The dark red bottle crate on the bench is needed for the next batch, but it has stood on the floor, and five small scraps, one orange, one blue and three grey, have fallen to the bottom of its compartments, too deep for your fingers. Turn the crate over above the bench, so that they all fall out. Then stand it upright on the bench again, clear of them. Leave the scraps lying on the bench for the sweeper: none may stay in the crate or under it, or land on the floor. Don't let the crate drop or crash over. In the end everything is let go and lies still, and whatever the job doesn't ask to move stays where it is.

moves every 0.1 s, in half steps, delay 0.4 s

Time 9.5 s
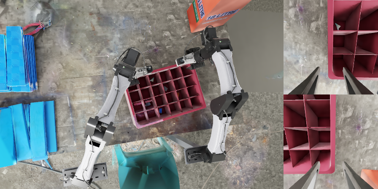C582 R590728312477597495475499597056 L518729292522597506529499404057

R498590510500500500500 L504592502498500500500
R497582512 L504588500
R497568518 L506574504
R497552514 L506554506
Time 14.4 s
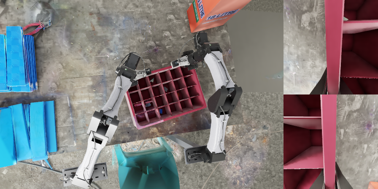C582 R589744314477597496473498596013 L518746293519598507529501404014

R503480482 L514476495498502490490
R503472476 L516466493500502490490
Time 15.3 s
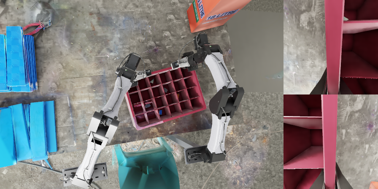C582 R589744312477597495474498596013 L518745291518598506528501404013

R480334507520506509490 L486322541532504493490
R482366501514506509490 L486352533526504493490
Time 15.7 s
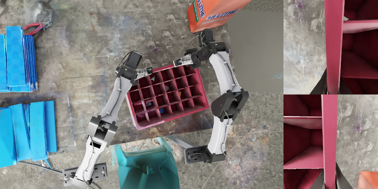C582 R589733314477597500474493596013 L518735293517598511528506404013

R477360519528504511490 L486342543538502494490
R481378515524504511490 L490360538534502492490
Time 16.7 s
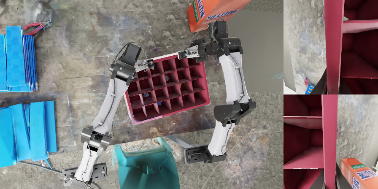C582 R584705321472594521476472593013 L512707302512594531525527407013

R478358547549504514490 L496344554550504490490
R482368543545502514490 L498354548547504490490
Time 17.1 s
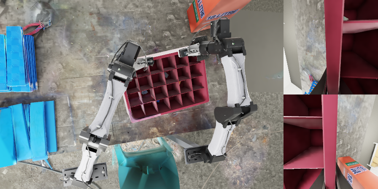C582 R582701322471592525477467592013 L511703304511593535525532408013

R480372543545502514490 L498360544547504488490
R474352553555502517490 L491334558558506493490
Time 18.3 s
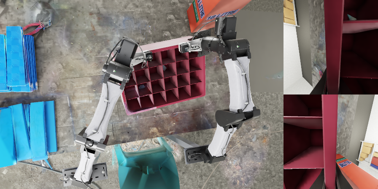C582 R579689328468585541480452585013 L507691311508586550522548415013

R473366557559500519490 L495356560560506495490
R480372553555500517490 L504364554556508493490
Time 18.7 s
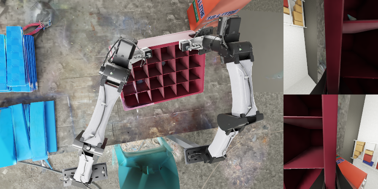C582 R576681330466580550482442580013 L504683314506580559520557420013

R480362549557500517490 L504358552558508495490
R484362547553500514490 L508358546554508492490
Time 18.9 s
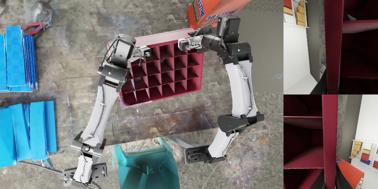C582 R575680332465577553483439577013 L503681316505578562518561423013

R477342555565500519490 L499344556566508497490
R478346551563500517490 L500346552564508497490
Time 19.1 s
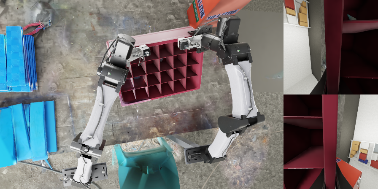C582 R575679332465576555483437576013 L503681316505577564518563424013

R482348549561500517490 L502348550562508497490
R486350545557500517490 L506350546558508497490
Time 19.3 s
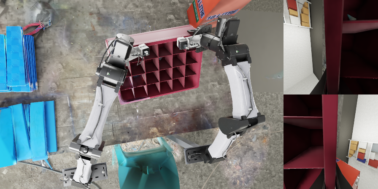C582 R574679334464573558484434574013 L502680318504574567517565426013

R488354540555500515490 L508354540554508494490
R488358536551500514490 L510360537552508494490
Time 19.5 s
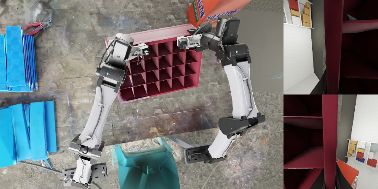C582 R574678334464572559484433572013 L501680319504573569517567428013

R488360534551500514490 L512362535550508494490
R480352547565500517490 L500356550564510499490
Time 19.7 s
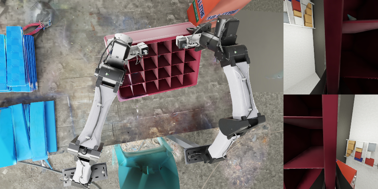C582 R573677336463570561485430570013 L500679320504571571516569430013

R471358561575500519490 L489364566574510503490
R463386574581500520490 L480394581580510508490
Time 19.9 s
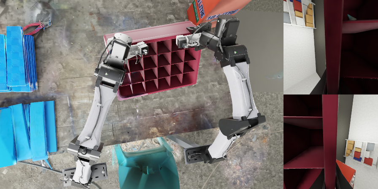C582 R572677336463569562485430570013 L500678321504570571516570430013

R458414584583500520490 L476420593580510512490
R460422584585502520490 L478428593583512514490
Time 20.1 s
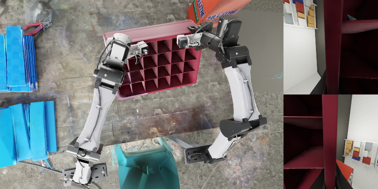C582 R572674336463568564486428568013 L500675320504568573515572432013

R464406578591502520490 L484418587588512512490
R467380571599500519490 L484396577594512510490
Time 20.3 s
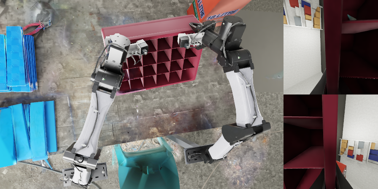C582 R571666336462558572489420558013 L498667322503558581513580442013

R473364561591498516490 L493382562582512506490
R480364551579498514490 L500382548570510505490
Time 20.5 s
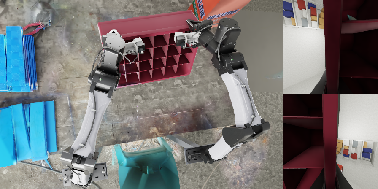C582 R568668340461550577491414551013 L495668326502550586510586450013

R478372547583498514490 L498390546572512505490
R474388547589498516490 L494406548578512508490
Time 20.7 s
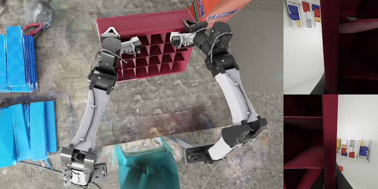C582 R566672342462546580493412547013 L493671329502545590506589455013

R468400547597498516490 L488420549586514508490
R466406544601500517490 L484428549592514508490
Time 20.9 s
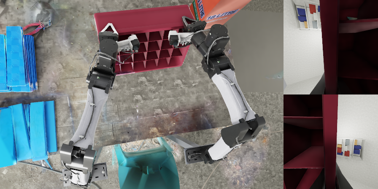C582 R565669345462534586496407536013 L491669333502533595504594467013

R466414538605500515490 L486436547596516510490
R469418529609502515490 L488442540598518510490
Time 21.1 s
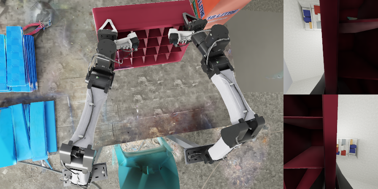C582 R564666346462529588497405530013 L491666335502527596503596473013

R467414517613502515490 L487442529602518511490
R466406504619502515490 L483434519608520513490
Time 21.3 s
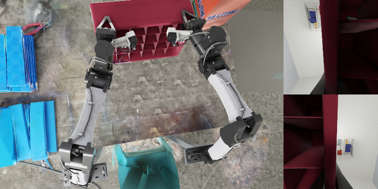C582 R562664348461517591500402518013 L488663337501515599500599485013

R466394494625504516490 L480420509614520513490
R463378482631504518490 L476402497619520515490
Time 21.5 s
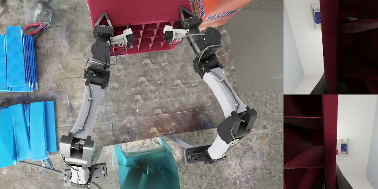C582 R560665351461507592502400508013 L486663341502505600498600495013

R461356470637504518490 L477380483625520516490
R472340457629502516490 L485364467617518515490
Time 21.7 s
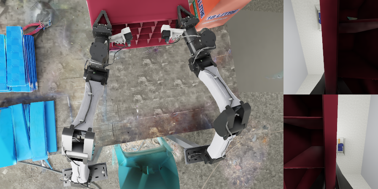C582 R559667354462501592503400502013 L485665343502499600497600501013

R480332445621500516490 L494356452607516515490
R487338435609500515490 L503360440595516514490
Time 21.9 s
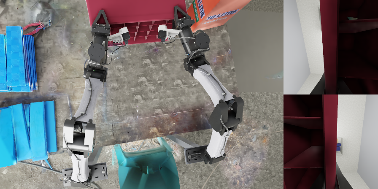C582 R557671356463494593503400495013 L483670346503492600496600508013

R495350430596500512490 L509374436582516512490
R505364428584502510490 L517390439572518509490
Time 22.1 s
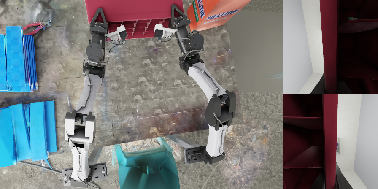C582 R554674360464484592504401485013 L481673351505482598495598518013

R507374430580502508490 L521404443568518509490
R499380430586502508490 L513410445574518509490
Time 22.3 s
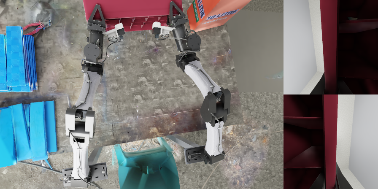C582 R552671362464474590506404474013 L479670353505472596494596529013

R493382430594502508490 L507414444582518512490
R489386423598502510490 L501416440585518514490
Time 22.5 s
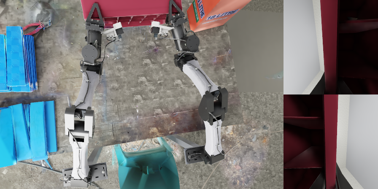C582 R551669361465468588507405469013 L478666352506466594493594534013

R492392418590502510490 L505418432577516514490
R492392412590502510490 L507416426577516514490
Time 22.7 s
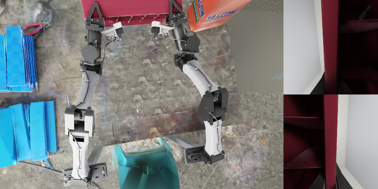C582 R551668361465466587508406466013 L478665352506464593493593537013

R492392406590502510490 L506416422579516516490
R494394404588502510490 L510416420577516516490
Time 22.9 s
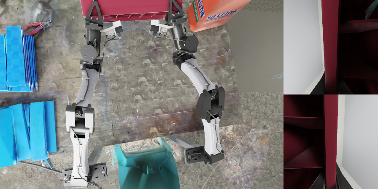C582 R551667362466461585508408461013 L477664353507459591493591542013

R498404404576502507490 L512424416567514515490
R502414406566500507490 L516436419555512515490
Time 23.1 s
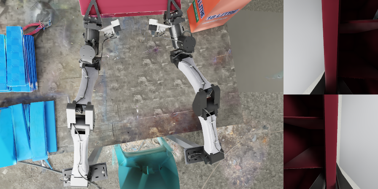C582 R549666363466454582508412453013 L475664355508452587493587549013

R504422410562500507490 L520442421551512514490
R504424412560500507490 L520444423551512514490
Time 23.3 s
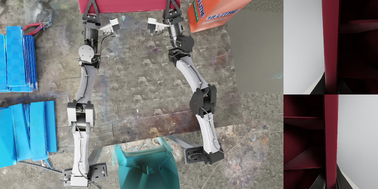C582 R548665363467449579509415448013 L475663355508447585493584553013

R504424410560500507490 L520444423551512514490
R506424412558500507490 L520444423549512514490
